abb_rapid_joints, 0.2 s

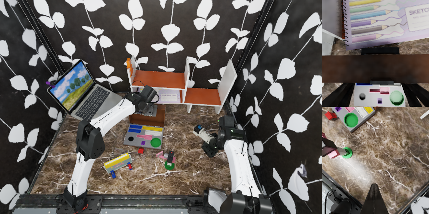R joints -10 66 57 -67 -20 -53, 226 -284 152, 29 29 -91, 71 -71 0, 0. L joints -37 128 122 -56 -17 -25, 463 19 146, 53 -4 -85, -12 -99 -4, 96. Camera -131 -64 882, 65 -1 -76, 0 -100 2
T_ROB_R: MoveAbsJ [-10.1,65.6,57.0,-67.2,-20.0,-52.6], vmax, fine, tool0;
T_ROB_R: g_MoveTo 0.0;
T_ROB_L: MoveAbsJ [-37.2,128.2,121.7,-56.3,-17.3,-24.8], vmax, fine, tool0;
T_ROB_L: g_MoveTo 95.7;

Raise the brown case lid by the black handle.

T_ROB_L: MoveAbsJ [-37.2,128.6,123.6,-56.6,-16.5,-25.2], vmax, fine, tool0;
T_ROB_L: g_MoveTo 96.2;
